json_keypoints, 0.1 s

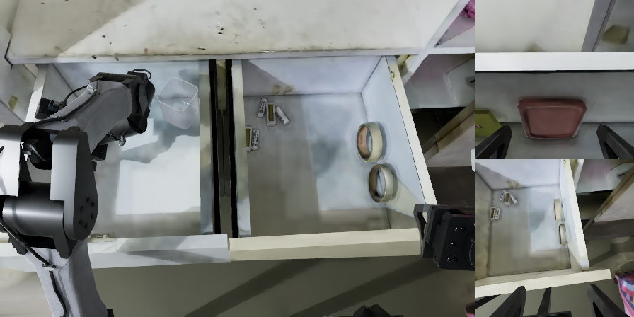R 169 -292 292, 65 -7 -76, -8 -100 2, 65. L 384 341 103, -1 89 -45, 100 1 1, 91. Camera 53 1 728, 42 -3 -91, -2 -100 2
{"right": {"points": [91.0, -284.0, 383.2, 171.9, -249.3, 291.1, 165.1, -334.3, 292.6]}, "left": {"points": [384.4, 234.3, 157.7, 439.0, 342.0, 103.9, 328.3, 340.5, 102.4]}}

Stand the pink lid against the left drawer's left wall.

{"right": {"points": [90.9, -283.9, 383.3, 171.9, -248.9, 291.3, 165.1, -334.5, 292.9]}, "left": {"points": [379.7, 206.5, 175.8, 434.9, 312.2, 118.3, 323.0, 312.7, 120.7]}}
